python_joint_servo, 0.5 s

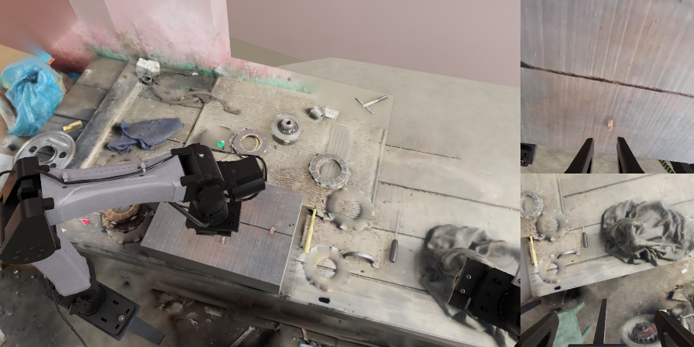R joints -14 76 99 -85 -6 -11, 273 -355 322, 48 1 -88, -1 -100 -2, 92. L joints -41 97 81 -71 1 -63, 239 105 133, 1 -2 -100, 37 -93 2, 24. Camera 8 -110 861, 47 24 -85, 45 -89 0
right.servo_j([-0.246, 1.331, 1.730, -1.477, -0.111, -0.199])
right.gripper.move(0.092)
left.servo_j([-0.715, 1.701, 1.410, -1.245, 0.020, -1.096])
left.gripper.move(0.024)

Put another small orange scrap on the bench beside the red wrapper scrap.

left.servo_j([-0.731, 1.708, 1.380, -1.183, 0.023, -1.109])
